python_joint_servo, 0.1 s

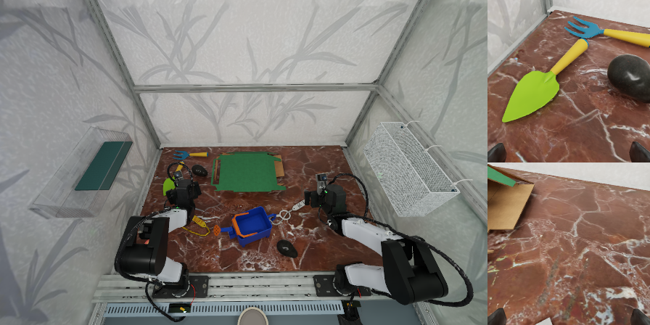R joints 8 73 25 20 6 -5, 360 -264 105, 87 3 -49, 10 -99 11, 94. L joints -4 85 30 26 -25 -13, 386 348 98, 81 37 -46, 41 -91 -1, 94. Camera -133 63 882, 65 0 -76, -1 -100 -1
right.servo_j([0.147, 1.277, 0.429, 0.341, 0.102, -0.083])
right.gripper.move(0.094)
left.servo_j([-0.070, 1.491, 0.517, 0.447, -0.430, -0.224])
left.gripper.move(0.094)

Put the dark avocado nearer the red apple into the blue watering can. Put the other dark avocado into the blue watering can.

right.servo_j([0.168, 1.156, 0.518, 0.019, 0.074, -0.046])
left.servo_j([-0.084, 1.462, 0.670, 0.143, -0.473, -0.334])
